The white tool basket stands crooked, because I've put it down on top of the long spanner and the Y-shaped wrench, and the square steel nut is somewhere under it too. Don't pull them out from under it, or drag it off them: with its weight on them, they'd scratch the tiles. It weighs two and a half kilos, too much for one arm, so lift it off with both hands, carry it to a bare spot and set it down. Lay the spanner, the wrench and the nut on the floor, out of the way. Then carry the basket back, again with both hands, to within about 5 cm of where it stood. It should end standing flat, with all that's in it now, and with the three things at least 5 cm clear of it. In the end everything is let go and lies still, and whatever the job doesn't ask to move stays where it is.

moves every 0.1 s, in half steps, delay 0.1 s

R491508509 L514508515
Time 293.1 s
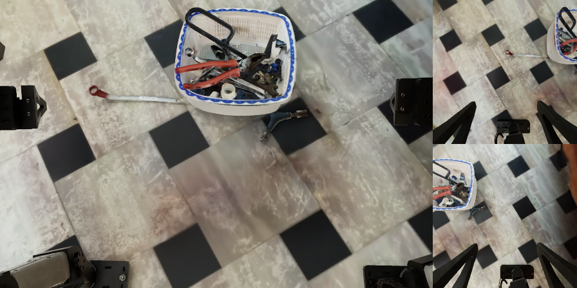C569 R575647321501588547600500498094 L404646324500589546600501498094

R481514516500502503500 L528516529501502498500
R471526528499504504493 L544528545501502496493
R460534540498506506493 L549538559501500496493
R454538546500506507492 L550540564502496497491
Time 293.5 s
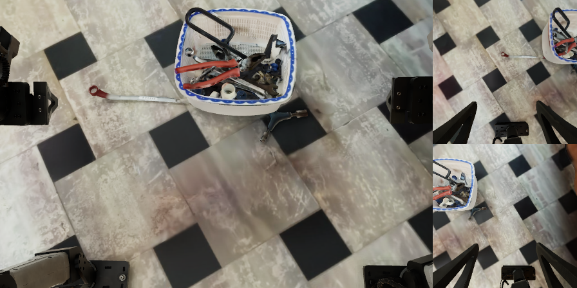C569 R572649323501589546600500498090 L409648328504589546600499494089

R454536548503508507495 L551536570505496496495
R454536548504510508493 L548534570505494496493
R454532548504510508495 L549532573505494496500
R456534550504510508493 L550534572505494496493
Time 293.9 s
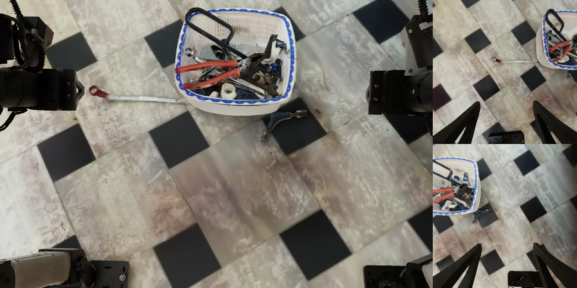C569 R565655329498589545600503497081 L419654337507588546600497491080

R456536550505510506495 L551536570505494496495
R454536548505510506493 L552536568505494496493
R454536548505510506500 L552536568505496496500
R455534551504512505493 L554536569505496496494
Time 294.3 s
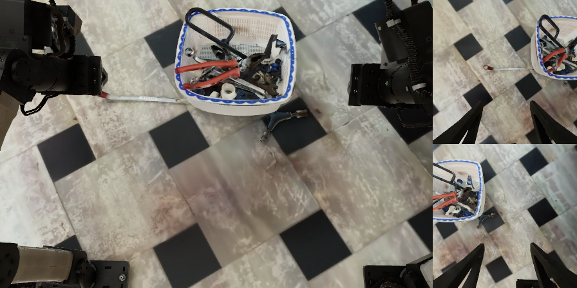C569 R558661335496589545600507495072 L428660347509588546599495490071

R456536550504512505500 L553532571505496496500
R456536550504512505493 L556528573508496496493
R456528552507510507500 L557520576511496495495
R456524552508510506494 L557512579513498495493
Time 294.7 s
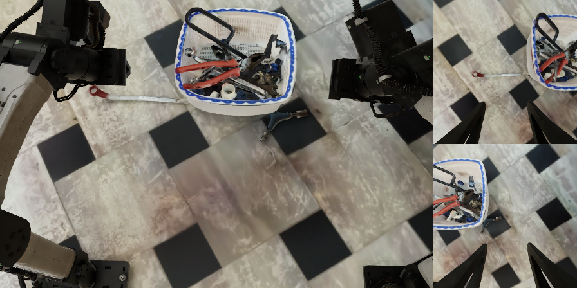C569 R552668341495590543599509492063 L437669356511589544599493489063

R453522553510510507500 L557512579512498494495
R449520555510510507493 L559514580512498494493
R450516558511510508495 L560518578511498495495
R450514558511510508493 L562520575509498494493
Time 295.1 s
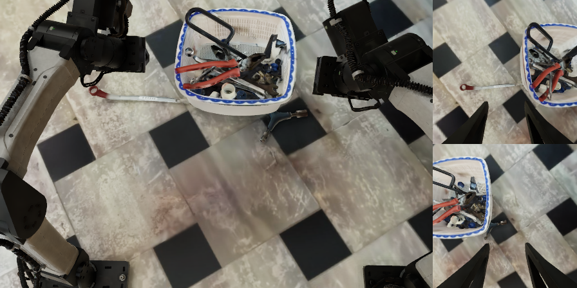C569 R545675347494590542599511489056 L447674366514587546599491487055

R451516556511510508495 L561518574509498494500
R451516556509510509493 L559518576509498494494
R448518557509510509495 L561520574509498494500
R451522553509510509494 L560526571508500496493
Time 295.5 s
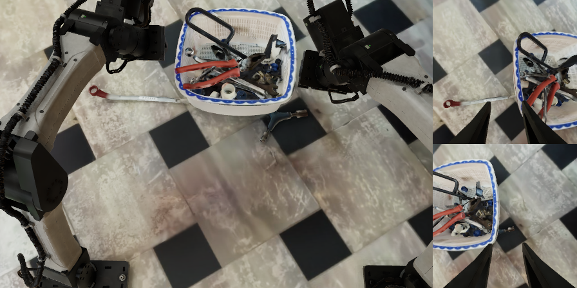C569 R539680354493590543598515486047 L456679376517586548598489485047

R455524547510510507500 L554530562505500496495
R465516536508508506500 L540524547505498496500
R474514531509506504500 L526526533505498496500
R479512527509506504500 L517526524505496496500
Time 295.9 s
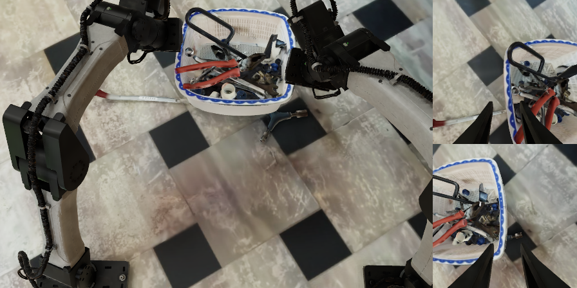C569 R534686358492590544597517484043 L463685384519586548598487484042

R481514523508506503500 L517528521504498498500
R485522519506506502500 L515540518
R488528514 L512548511
R491524509 L510542507
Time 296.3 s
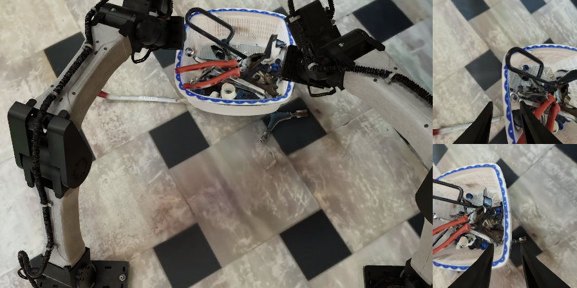C569 R532686361490588547597520484043 L465687387520584551598486484042

R494528505 L509534504
R495532504 L508530503
R496534502 L506530502
R495536504 L504534501
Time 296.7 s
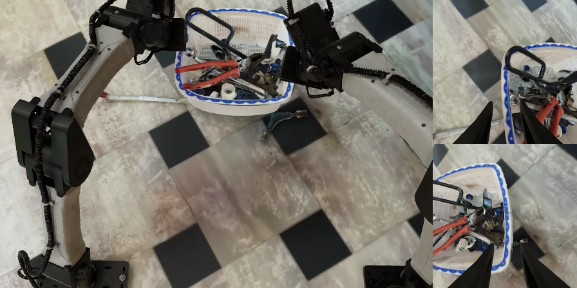C569 R531688362489587547596521483043 L465689387520584551598486483042

R495530504 L504530501
R495524504 L506526502
R496520502 L504524501
R496518502 L504522501
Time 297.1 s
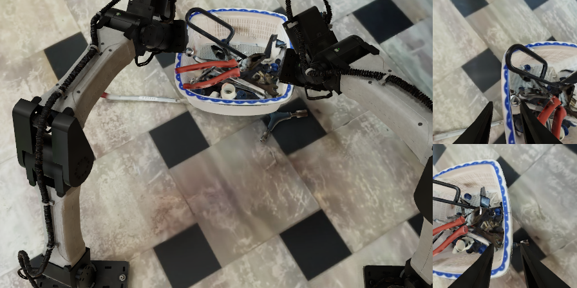C569 R531690362489587547596521483043 L465690387520584551598486483042

R496518499 L504524501
R498516499 L504524501
R502510501 L503522500
R503504502 L500516500
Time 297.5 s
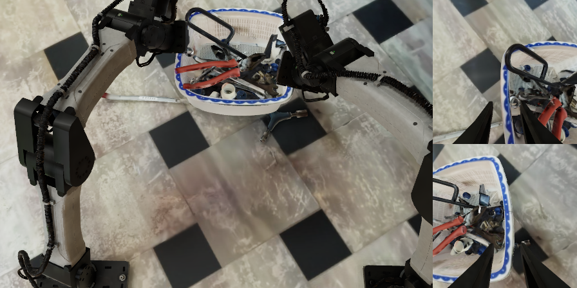C569 R530692362490588547596520483043 L466691388521584550598486484042

R503500502 L499506502
hold
L499496502
L499496502
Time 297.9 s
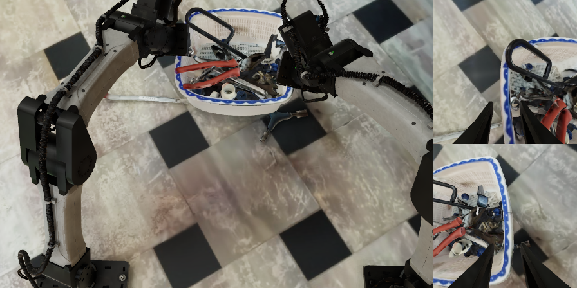C569 R531693362491587548596520482043 L466693387520585549598486484042

L499496502
L500496500
hold
hold
L500496500
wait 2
R497514508 L505510511
R495530518 L510524524
R491548528 L515540535501502498500
R490560532498502499500 L518548544
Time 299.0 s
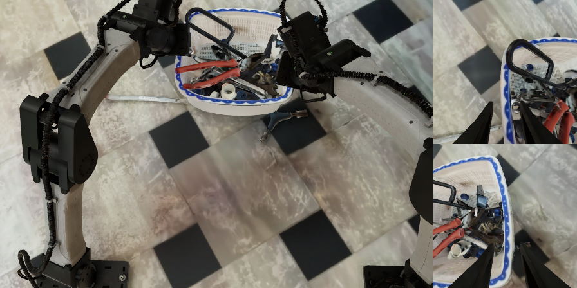C569 R530695363491588548596519482043 L467696389519585549598487485042

R492542529 L515534537
R496520524 L513514534507504497500
R495494521508500503492 L510494524508504496492
R496484519508500503492 L509484518508502496492
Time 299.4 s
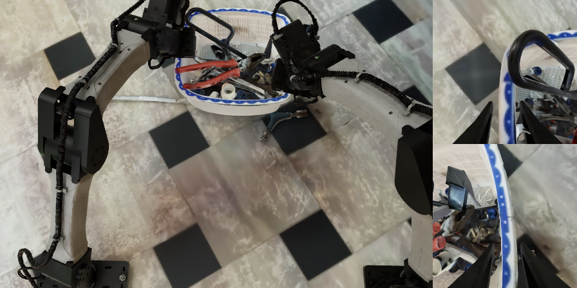C569 R529704365493589545597517481041 L468704392519586548598487485040

R499486516506500502495 L507484515505502496500
R501486513 L506486512
R501488513 L505488511
R501486513 L504492508
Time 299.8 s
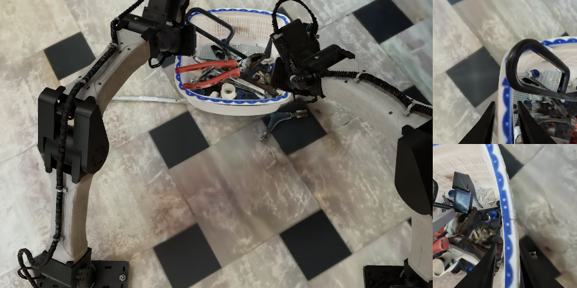C569 R529704365493589546597518481035 L469703394520584550598487484034

R499488512504500501493 L504498505501502498493
R498490510504500501493 L502504501500502500493
R497490508503500502489 L500504500500502500489
R498492506502500501492 L500500500500502500492
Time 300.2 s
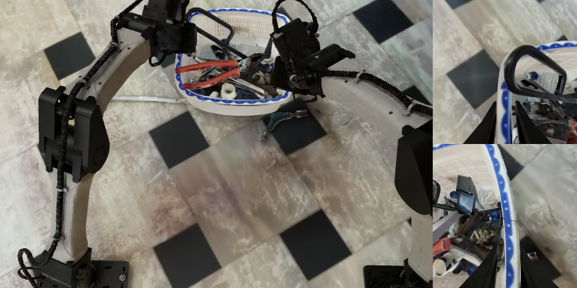C569 R529703366492588547597518481026 L469702395520584551598486484026

R499494504502500501476 L500500500500502500476
R498494503502500501480 L500500500500502500480
R499496502500500500494 L497500500500502500494
R497496500 L500502500498504499495
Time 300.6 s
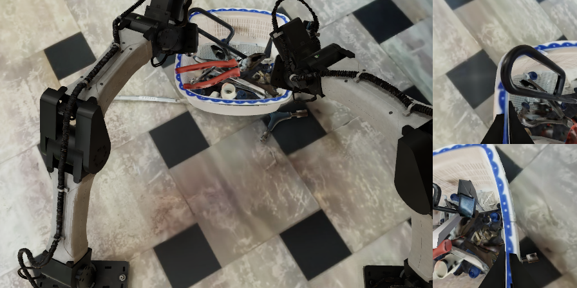C569 R529703366493588548596518480004 L470702394519584551598487485005

R497496500 L500502500498504499495
R496496499 L500502500498504499495
R489464516513496506497 L507468515509504494495
R482432533524498512497 L512436528521504490495
R476400549535498517497 L516402540532504486495
R471368563546500522497 L522368552541504483495
R471370563544500521497 L522370552541504483495
R472370561544500521497 L521370551541504483495
R470372560544500521497 L521372551540504481495
R470372560544498521497 L521372551540504481496
R470372560544500521497 L521372551540504481496
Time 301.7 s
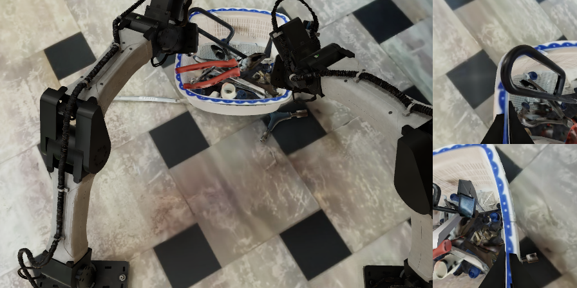C569 R529703367494588548596518480004 L470702394519584551598487485005

R470372560544500521497 L521372551540504481496
R467338572554500528497 L525338559549504478495
R466346566551500528497 L524346553548504480496
R466356559547500528497 L523356548544504479496
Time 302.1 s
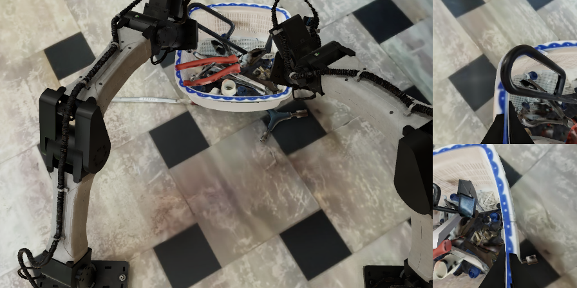C569 R529700369495586551597517480004 L470699397520581554598487484005

R466368549541498529497 L522372535537504482496
R461338553548500536497 L524342539544504479496
R461342553548498536497 L524344536544504479496
R459344552548498536497 L524346536544504479496
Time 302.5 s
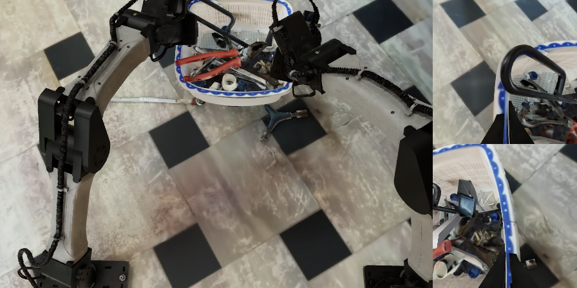C569 R529698371496584554597516481004 L470697399521579558598486483005

R460348547545498536497 L523352533541504480496
R459350545545498536497 L523354530540504481496
R459350545544498538497 L524354529540504481496
R459350545544498538497 L524354529540504481496
R460352543543498537497 L522358528538504480496
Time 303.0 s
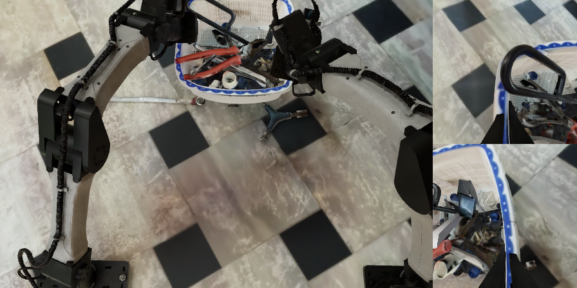C569 R530697372497583556597517481004 L470695400522578559597486483005

R459362542541498536497 L521366527537504482496
R467394526529498525496 L515402513525504486496
R475438507514498515496 L509448497511504491496
R482486490498498503495 L507500483495504497496
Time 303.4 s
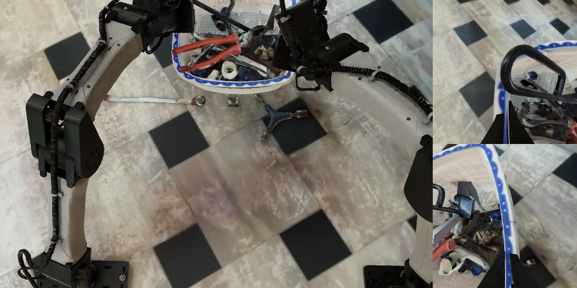C569 R529685373493577563596522484006 L470683401524571566597484482005

R493524475486498495495 L505542472483504500496
R498540474483500493495 L506556470479504502496
R502550470479500492495 L502564465475504504496
R506552467476500488495 L501568464474504506496
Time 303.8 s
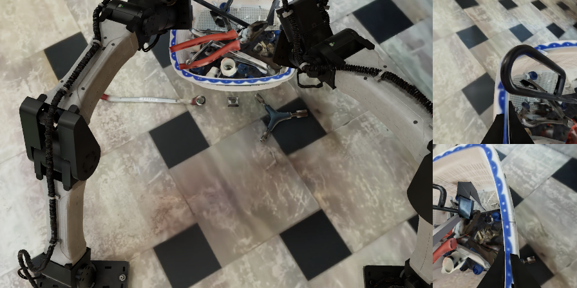C569 R529682372493578562596522484007 L470680399525572565597483482005

R507550473479498485495 L500562468477504506496
R508544479482498487495 L499552473479502505496
R507540483485498487495 L498544479481502506496
R504526488486498488495 L495526482483502507496
